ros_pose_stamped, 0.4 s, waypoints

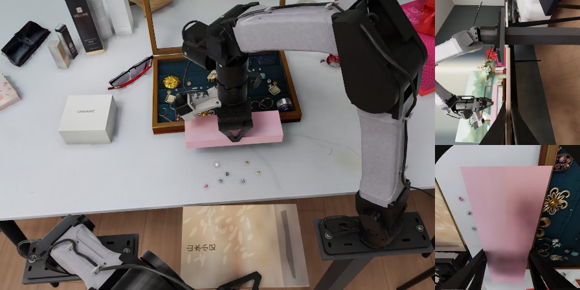R 242 -32 84, -1 -1 -100, 100 0 -1, 65. L -63 -45 -1, 67 -75 -4, -3 2 -100, 7. Camera -254 19 719, 57 -2 -82, -7 -100 -3
right_pose: {position: {x: 0.2417, y: -0.0318, z: 0.0836}, orientation: {x: -0.706, y: -0.708, z: 0.010, w: 0.000}}
right_gripper: {position: 0.0654}
left_pose: {position: {x: -0.0631, y: -0.0454, z: -0.0014}, orientation: {x: -0.260, y: 0.673, z: -0.648, w: 0.244}}
left_gripper: {position: 0.0068}

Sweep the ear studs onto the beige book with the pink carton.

right_pose: {position: {x: 0.2497, y: -0.0238, z: 0.0701}, orientation: {x: -0.707, y: -0.698, z: -0.089, w: -0.074}}
right_gripper: {position: 0.0637}
left_pose: {position: {x: -0.0629, y: -0.0559, z: 0.0005}, orientation: {x: -0.266, y: 0.668, z: -0.650, w: 0.247}}
left_gripper: {position: 0.0000}
